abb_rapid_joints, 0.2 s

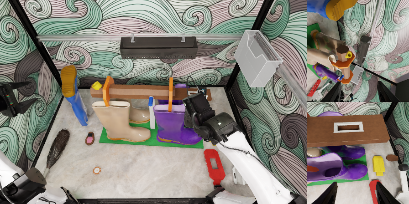R joints 30 69 81 -63 29 27, 291 -229 304, 72 -15 -67, -16 -99 5, 63. L joints 42 86 123 -89 61 -58, 285 372 457, 82 -43 -37, 44 7 89, 57. Camera -127 -56 888, 64 1 -77, 0 -100 -1
T_ROB_R: MoveAbsJ [29.8,69.2,81.0,-63.1,29.5,26.6], vmax, fine, tool0;
T_ROB_R: g_MoveTo 62.7;
T_ROB_L: MoveAbsJ [42.4,85.6,122.6,-89.1,61.3,-57.5], vmax, fine, tool0;
T_ROB_L: g_MoveTo 57.1;

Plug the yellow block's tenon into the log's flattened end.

T_ROB_R: MoveAbsJ [20.4,65.1,81.2,-60.5,19.6,21.1], vmax, fine, tool0;
T_ROB_R: g_MoveTo 63.8;
T_ROB_L: g_MoveTo 57.7;
